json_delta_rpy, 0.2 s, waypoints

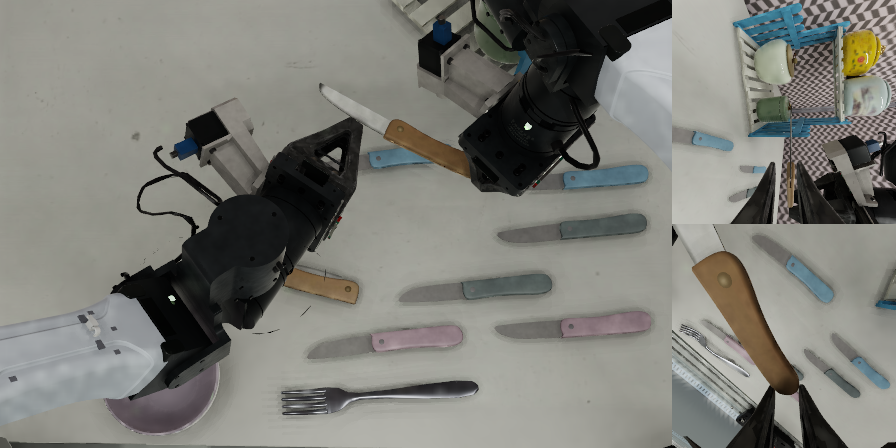R 288 -130 148, -4 19 -98, 72 -68 -16, 22. L 317 -3 159, 85 -49 -20, 10 -23 97, 20. Camera -2 -3 853, 32 1 -95, 1 -100 -1

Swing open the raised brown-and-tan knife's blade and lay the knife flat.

{"right": {"position": {"x": -2.8, "y": 1.9, "z": -5.2}, "rotation": {"roll": 0.0, "pitch": 1.0, "yaw": 2.8}, "grip": 0.00}, "left": {"position": {"x": -16.7, "y": 8.6, "z": 6.5}, "rotation": {"roll": -0.9, "pitch": -0.2, "yaw": -0.1}}}
